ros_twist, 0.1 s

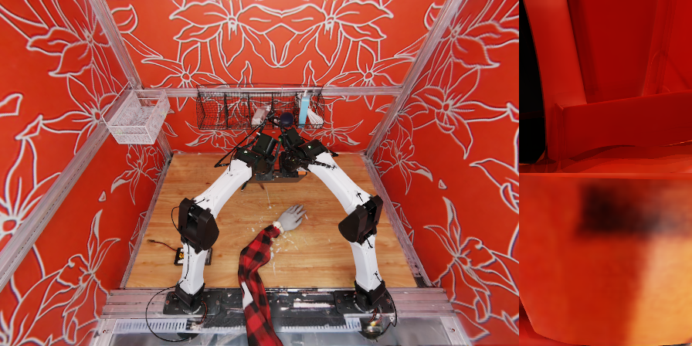R 445 -31 217, 44 23 -87, -89 -3 -46, 15. L 445 21 216, 52 -29 -80, 84 -2 55, 49. Camera -126 65 882, 64 0 -77, -1 -100 0

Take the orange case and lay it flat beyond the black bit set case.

right_twist: {linear: {x: 0.013, y: -0.011, z: 0.000}, angular: {x: 0.00, y: 0.00, z: 0.00}}
right_gripper: {position: 0.000}
left_twist: {linear: {x: -0.013, y: -0.001, z: 0.022}, angular: {x: -0.04, y: 0.00, z: -0.02}}
left_gripper: {position: 0.033}
